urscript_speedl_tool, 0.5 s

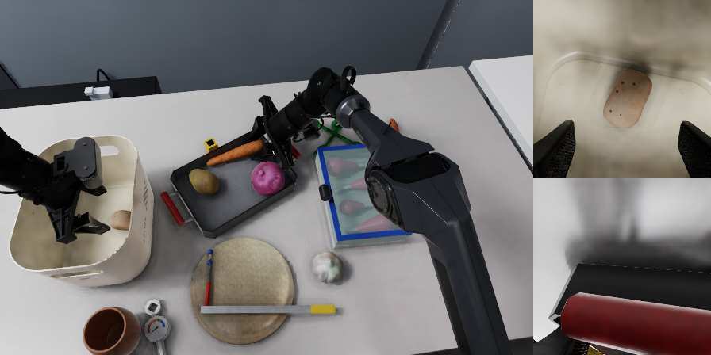R -24 612 465, -63 78 1, 29 25 -92, 37. L -299 554 284, 34 94 11, 30 0 -95, 72. Camera 639, 0 85 53, 100 0 0

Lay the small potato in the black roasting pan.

speedl(in_tool([-0.032, -0.014, -0.047, 0.03, -0.01, -0.03]), a=5) # right
rq_move(162) # right
speedl(in_tool([-0.002, 0.002, 0.073, -0.11, 0.22, 0.25]), a=5) # left
rq_move(107) # left
